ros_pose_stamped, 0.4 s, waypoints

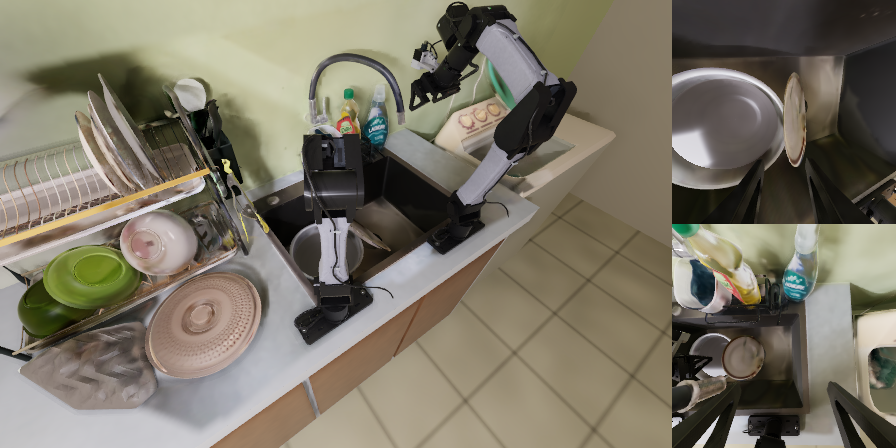R 279 -278 513, 47 0 -88, -2 -100 -1, 92. L 265 30 243, 13 -35 -93, -6 -94 35, 45. Camera -248 393 885, 55 -37 -75, -56 -83 0
right_pose: {position: {x: 0.2788, y: -0.2783, z: 0.5129}, orientation: {x: -0.971, y: 0.010, z: -0.240, w: 0.004}}
right_gripper: {position: 0.0920}
left_pose: {position: {x: 0.2652, y: 0.0300, z: 0.2428}, orientation: {x: 0.981, y: -0.018, z: 0.070, w: 0.178}}
left_gripper: {position: 0.0455}

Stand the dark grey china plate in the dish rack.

right_pose: {position: {x: 0.2787, y: -0.2783, z: 0.5130}, orientation: {x: -0.971, y: 0.010, z: -0.241, w: 0.004}}
left_pose: {position: {x: 0.2631, y: 0.0268, z: 0.2259}, orientation: {x: 0.979, y: -0.002, z: 0.060, w: 0.197}}
